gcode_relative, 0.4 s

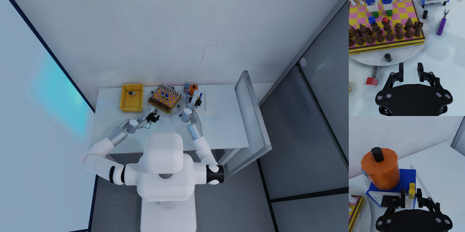R 617 -220 151, 82 -38 -43, -43 -91 0, 22. L 501 93 92, 63 -56 -54, -66 -75 0, 27. Camera -175 -29 1339, 47 -1 -88, 0 -100 1

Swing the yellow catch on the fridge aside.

T1 G91 G1 X-2.4 Y-9.7 Z0.6 A-0.1 B-0.2 C5.9 S21.4
T2 G91 G1 X3.4 Y-46.1 Z2.6 A0.1 B-0.1 C-1.7 S27.7
